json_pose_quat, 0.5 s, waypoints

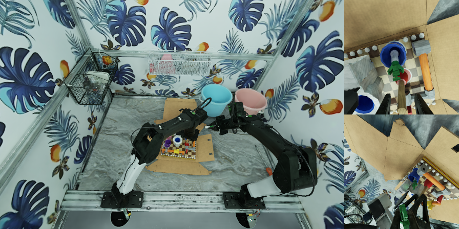R 350 -156 177, 37 58 -72, -79 -21 -58, 10. L 317 -36 97, 14 -5 -99, -35 -94 0, 31. Camera -135 84 854, 64 -2 -76, 0 -100 3
{"right": {"position": [0.350, -0.156, 0.177], "rotation": [0.372, -0.779, 0.505, 0.002], "gripper": 0.010}, "left": {"position": [0.317, -0.036, 0.097], "rotation": [0.013, 0.982, -0.175, 0.074], "gripper": 0.031}}

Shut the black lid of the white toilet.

{"right": {"gripper": 0.003}, "left": {"position": [0.329, -0.011, 0.207], "rotation": [0.013, 0.986, -0.121, 0.112], "gripper": 0.040}}
